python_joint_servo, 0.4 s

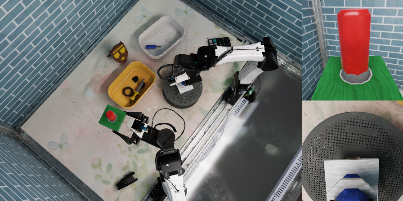R joints 39 84 73 -67 -5 -21, 222 -108 160, 11 21 -97, 87 -49 -1, 31. L joints -38 49 63 -14 -52 -2, 276 254 436, 97 24 0, 24 -97 2, 72. Camera 72 344 1417, 17 -21 -96, -79 -62 0
right.servo_j([0.674, 1.459, 1.272, -1.163, -0.091, -0.368])
right.gripper.move(0.031)
left.servo_j([-0.662, 0.861, 1.099, -0.248, -0.916, -0.032])
left.gripper.move(0.072)

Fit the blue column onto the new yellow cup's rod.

right.servo_j([0.666, 1.436, 1.222, -1.109, -0.092, -0.376])
right.gripper.move(0.000)
left.gripper.move(0.031)
